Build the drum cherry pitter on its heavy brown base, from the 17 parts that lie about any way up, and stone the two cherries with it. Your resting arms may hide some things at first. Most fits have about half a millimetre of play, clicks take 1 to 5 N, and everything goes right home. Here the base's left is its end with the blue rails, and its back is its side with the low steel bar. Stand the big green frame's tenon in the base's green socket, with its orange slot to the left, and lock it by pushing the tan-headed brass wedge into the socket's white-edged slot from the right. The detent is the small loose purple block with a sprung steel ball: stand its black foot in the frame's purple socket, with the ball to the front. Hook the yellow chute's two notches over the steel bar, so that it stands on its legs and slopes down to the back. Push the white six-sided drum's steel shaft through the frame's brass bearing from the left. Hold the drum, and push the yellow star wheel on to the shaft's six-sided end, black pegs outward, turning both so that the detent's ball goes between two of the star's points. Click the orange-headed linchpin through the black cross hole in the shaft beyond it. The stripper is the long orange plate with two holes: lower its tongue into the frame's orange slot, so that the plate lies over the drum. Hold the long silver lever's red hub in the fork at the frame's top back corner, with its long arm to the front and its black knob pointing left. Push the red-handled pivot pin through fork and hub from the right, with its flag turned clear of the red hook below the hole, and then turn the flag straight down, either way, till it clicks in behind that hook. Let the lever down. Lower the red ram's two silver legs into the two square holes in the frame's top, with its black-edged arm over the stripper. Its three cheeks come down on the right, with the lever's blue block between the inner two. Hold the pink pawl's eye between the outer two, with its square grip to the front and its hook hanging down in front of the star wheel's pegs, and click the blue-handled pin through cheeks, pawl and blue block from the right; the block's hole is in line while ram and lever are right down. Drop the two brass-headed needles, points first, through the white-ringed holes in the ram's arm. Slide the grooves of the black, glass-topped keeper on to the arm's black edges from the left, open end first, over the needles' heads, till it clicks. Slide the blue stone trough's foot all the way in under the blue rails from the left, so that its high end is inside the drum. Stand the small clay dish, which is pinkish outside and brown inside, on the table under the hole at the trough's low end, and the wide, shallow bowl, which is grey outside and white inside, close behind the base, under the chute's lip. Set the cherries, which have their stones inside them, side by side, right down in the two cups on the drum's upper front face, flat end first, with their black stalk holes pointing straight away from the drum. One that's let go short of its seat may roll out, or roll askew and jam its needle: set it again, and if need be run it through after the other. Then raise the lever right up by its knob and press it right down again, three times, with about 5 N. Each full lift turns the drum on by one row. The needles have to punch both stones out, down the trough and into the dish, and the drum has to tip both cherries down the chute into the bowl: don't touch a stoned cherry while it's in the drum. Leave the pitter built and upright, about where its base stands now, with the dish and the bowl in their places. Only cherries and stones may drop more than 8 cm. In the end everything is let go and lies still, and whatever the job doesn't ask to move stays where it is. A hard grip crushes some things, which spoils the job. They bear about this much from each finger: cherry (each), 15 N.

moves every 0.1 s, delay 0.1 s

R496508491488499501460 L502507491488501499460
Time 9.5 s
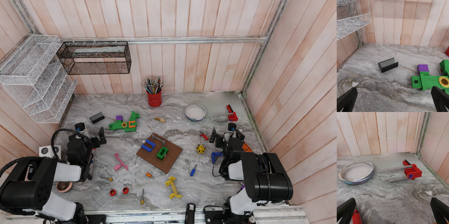C551 R573691373511522597599499489108 L402690375491522597599496510107

R492515482476498503460 L505514482477501498460
R489501476473497504460 L507500475473502498460
R487489475473496504460 L508489472473502497460
R484485470470495505460 L511486466470503497460
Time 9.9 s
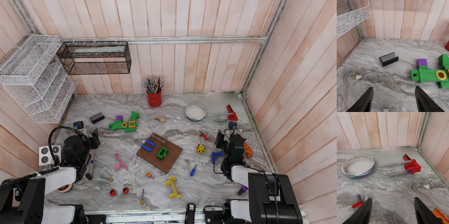C551 R571685369509535593600498491040 L403684370491535593599496511041

R483486463467495505480 L513488461467504497480
R481481458464495504495 L514485456464504497495
R480477454463496504500 L514481453463504497500
R481473455464496503500 L514478453464504498500
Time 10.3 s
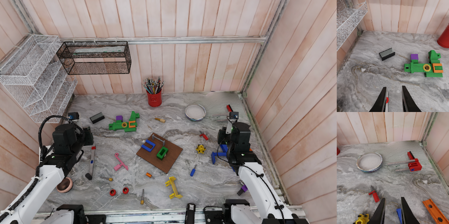C551 R566670364502555584600500497020 L406670363495555584600495508021

R484472455465497502500 L513477453465503499500
R486476457468498500500 L512480456467503499500
R487479460470499499500 L510483458469502500500
R490481462473499498500 L508485461472502500500
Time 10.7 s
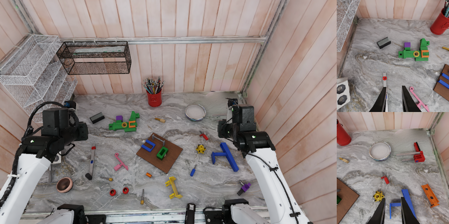C551 R560655357497573568600501503020 L410656355499573568600496506021

R493480466476500498500 L507484464475501501500
R496481470479501497500 L506485469479501501500
R496483473482501497500 L506486473481501501500
R497485480487501497500 L504489480486501501500
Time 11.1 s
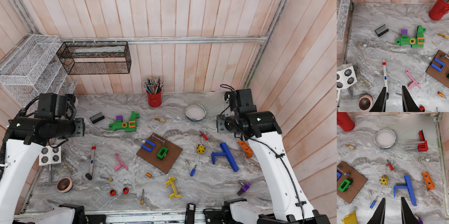C551 R556646352496584554600501506020 L413647349501584555600497504021

R497486487491501498500 L504489488490501501500
R500492490494501498500 L503495491493500501500
R501496492496502499500 L502498493495500501500
R503500492496502499500 L500501493496499501500
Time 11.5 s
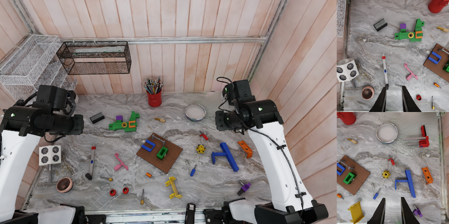C551 R555642350496587549600501507020 L415644347501587549600497503021

R502499494498502499500 L499501495
R502497496 L499499497
R502497497 L499499498
R502497497
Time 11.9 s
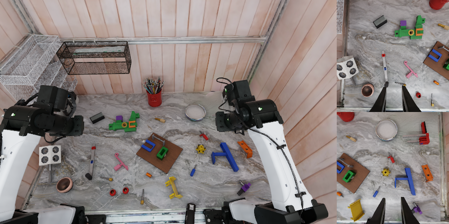C551 R555643350497588548600500506020 L415645346501588547600497504021

R502497497
R502497497
R502497497
R501496498
R501497499
hold
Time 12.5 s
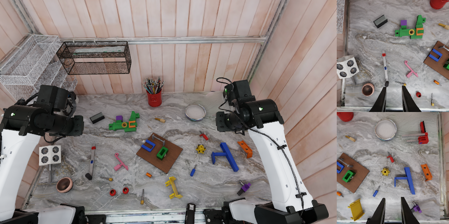C551 R555642349497588548600500505020 L414644345500588547600498504021

hold
hold
hold
R489502498504488501500 L503504510499507508500
R478503496509477503500 L506508519497514516500
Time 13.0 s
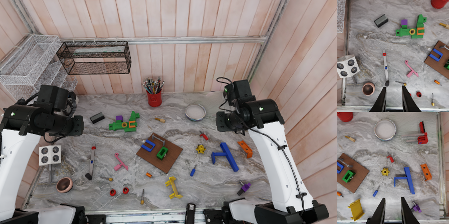C551 R555642349498588548600500506020 L414644346499588547600499504021

R471510490513469504500 L515519533492524525535
R469513487517466505500 L520528542489531530535
R472516488517470505500 L525537547487536533520
R475517492516474504500 L526542548486538534500
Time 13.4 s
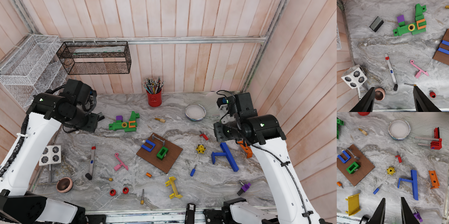C551 R550649343482583553595501531020 L422653357488592536594522475055

R478516497513479503500 L526544547486539532500
R481516499512482502500 L525545547485539531500
R485513498509486502500 L521546544485537529500
R489511497507489502500 L518546541485535527500
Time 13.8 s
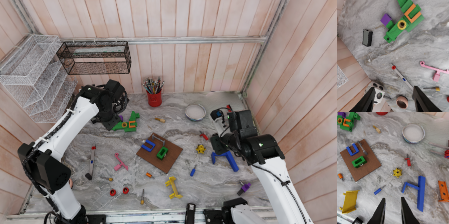C551 R546656340473579555590500545020 L433669373472592527567539437055

R491504499506492502500 L514544536485532524500
R492500501505493502500 L512542534485529522500
R493499502504495502500 L510539530486526520500
R494499502503495501500 L508538527486524519500
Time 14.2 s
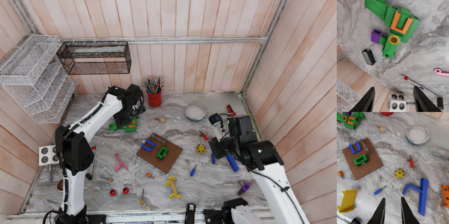C551 R545657339470577556588499548020 L439684385460589523537539416055

R495499501503496501500 L506537522488521517500
R495500501503496501500 L505535520489519515500
R495500501503496501500 L499531515491514510500
R495500501503496501500 L495526513495509506500
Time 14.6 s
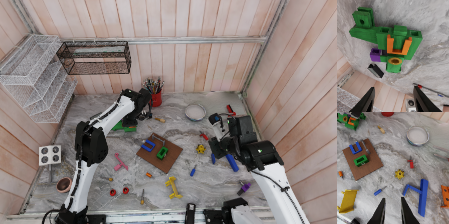C551 R545657340470577556588499548020 L442696393453585523516534407055

R495500501503496501500 L490520507496505504500
R495500501502496501500 L486517503497502503500
R495500500502496501500 L486515499496500503500
R495500500502497501500 L487512498496500503500
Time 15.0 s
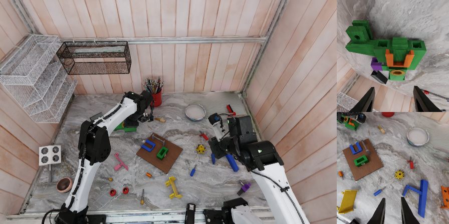C551 R545657340470577556587498549020 L442700394452585524511533406055

R496500500502497501500 L490507499497500502500
R496500500502497501500 L491507498497500502500
R497500501502498501500 L492507497497500502500
R497500501 L491507497497500502500
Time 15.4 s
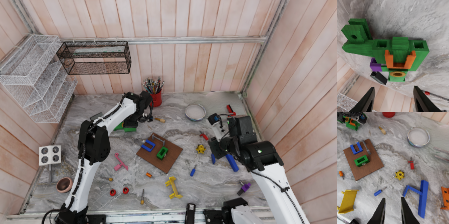C551 R545657340470577557587498549020 L442700395452585524511533406055

R497500500 L491507496497500502500
R497500500 L491506496497500502500
R497500500 L491505496497500502500
R497501500 L491503497497500502500
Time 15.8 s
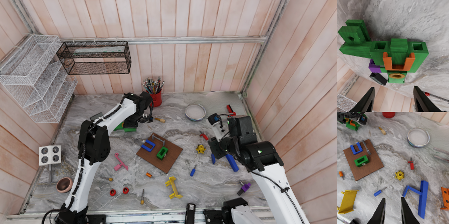C551 R545657340469576557587498549020 L442701395452584524511533406055

R497501500 L491503497497499502500
R497501500 L491503497497499502500
R497500501 L491503497497499502500
R497500501 L491503497497499502500
R497500500 L491503497497499502500
R497500500 L492503497497500502500
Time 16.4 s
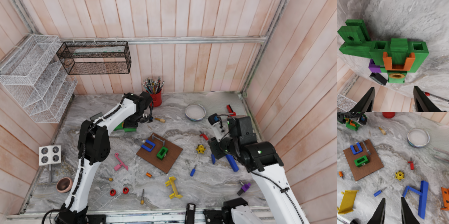C551 R544657340469576557587498549020 L441701395452584524511533406055

R497500500 L494503497
R497500500 L497503498
R497500500 L499503497
R498500500 L499503497
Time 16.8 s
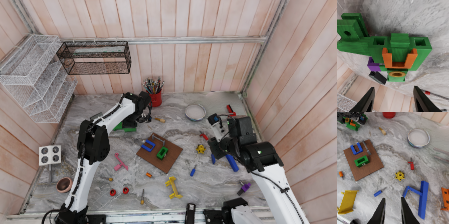C551 R544657340469576557587498550020 L440701395451584523511532406055

L499503497
L499503497
L499503498
L499503497
L499503498
L499503498
L499503498
L499503498
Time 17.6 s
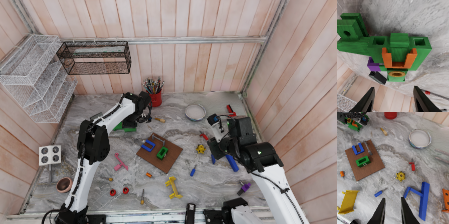C551 R544657340468576557586498551020 L440701395451584523511532406055

L499503498
L499503498
L495510501
L492516504500500500500
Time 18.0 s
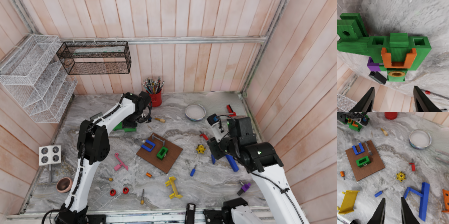C551 R544657340468575557586498551020 L440701395451584523511532406055

L490519505
L490517506
L494512507
L496510506
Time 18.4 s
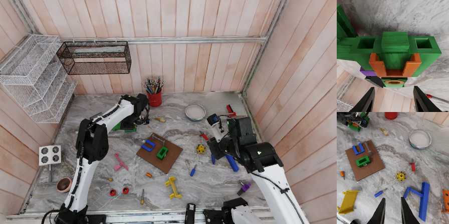C551 R544657340468575557586498551020 L436707395450584521511530405055

L497509505
L498506504
L497504503501500499500
L496504503
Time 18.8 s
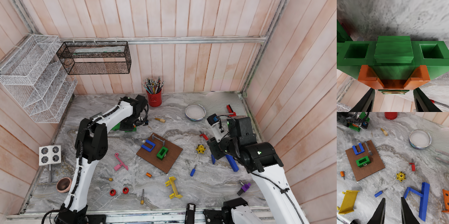C551 R544657340468575557586498551020 L434709396450584521511530405055

L495505501
L497505501
L499502501
L502499502
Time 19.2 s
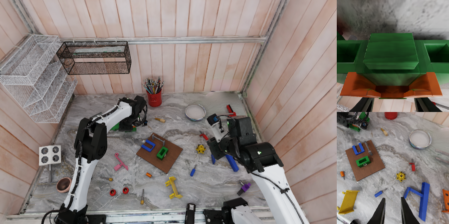C551 R544657340468575557586498551020 L433711396450584520511530405055

L502499502
L501499501
hold
hold
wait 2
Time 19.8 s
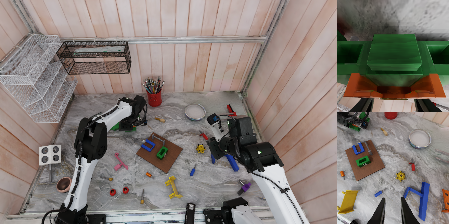C551 R544657340468575557586498551020 L433711396450584521511530405055

L502498501
L503497502
L503496502
L503496501
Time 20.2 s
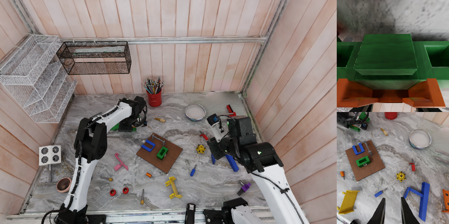C551 R544657340468575557586498551020 L433711396450584520511530405055

L503496501
L503496501
L503496501
L503496501
L502496501
L502496501
L502496501
L503496501
L502496501
L502497501
L502497501
L503496501
L503496501
L503496501
L503496501
L503496501
L503496501
L503496501
L502496501
L502497501
L502497501
L502497500
L502497500
L502497500
L502497500
L502497500
L502497500
L501498500
L501498500
L501498500
L501498500
L501498500
L501498500
L501498500
L501498500
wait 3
L499499501500499500465
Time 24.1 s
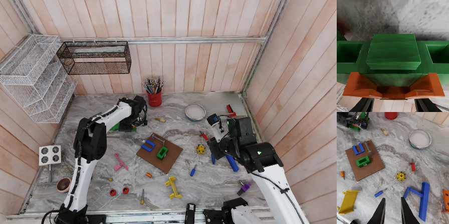C551 R544657340468575557586498551020 L433711396451584521511530405055

L499499501500499500465
L500499501500500501480
L500500500499500501485
L500500500499500501485
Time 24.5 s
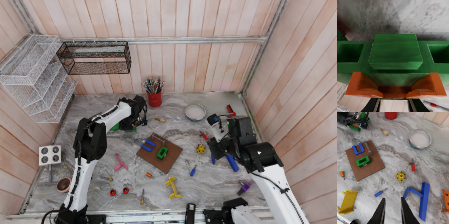C551 R544657340468575557586498551020 L433711396451585521511530405035

L499499500499500501485
hold
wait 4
L498500502
L498501502
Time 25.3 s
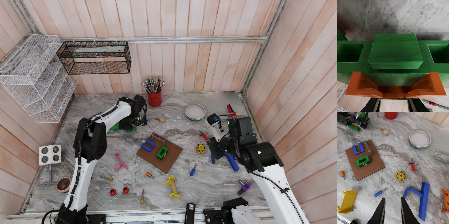C551 R544657340468575557586498551020 L433710396452585520512529405035

L498502502
L499503501
L500488498499500500490
L500474494498500499490
L509464482494503496490
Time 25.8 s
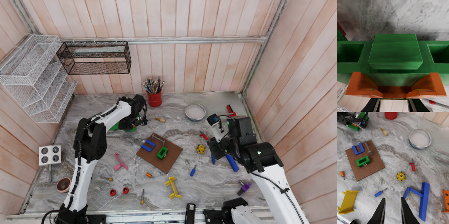C551 R544657340468575557586498551020 L434708395452586519512528405035

L517459469491505493490
L527457451485510486490
L539454438481514480490
L543454432480517475490
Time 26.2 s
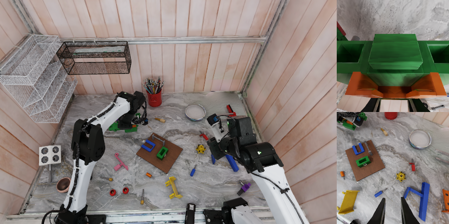C551 R544657340468575557586498551020 L440698386463592512509517402035

L542461427478518473490
L539470425477519472490
L539475426477520469490
L543477425477523463490
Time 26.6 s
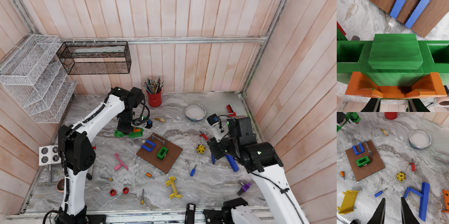C551 R544657340468575557586498551020 L451686367489599499495499400035

L548476424476525457490
L557478433476526449490
L565481441476527442490
L570484465479523440490
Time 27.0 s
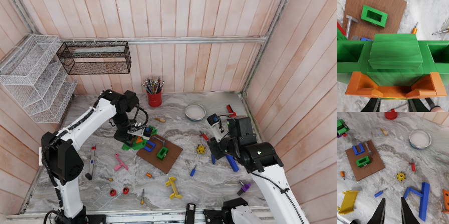C551 R544657340468575557586498551020 L463681348524594477469485406035

L572484485482520439490
L566487507485513447490
L559494519487508455490
L549496523490505464490
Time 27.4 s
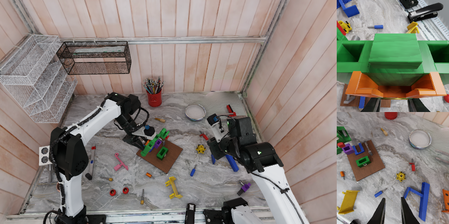C551 R544657340468575557586498551020 L480682348555572458449489415035

L542494522491503469490
L532497516493501476490
L523504509493500481490
L514507500492500486490
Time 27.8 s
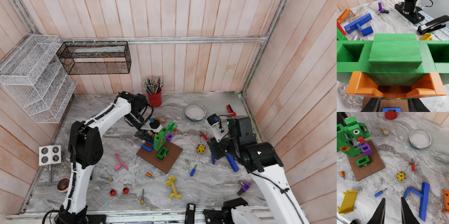C551 R544657340468575557586498551020 L489685355565561455445496417035

L510507497493499489490
L508504495492499490490
L507501495492499491490
L508496496493499490490
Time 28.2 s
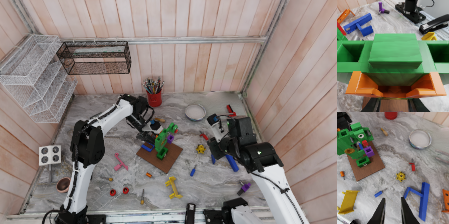C551 R544657340468575557586498551020 L490688356566560454445497417035

L508495496493499490490
L508495496493499490490
L507495495493499490490
L507495495493499490490
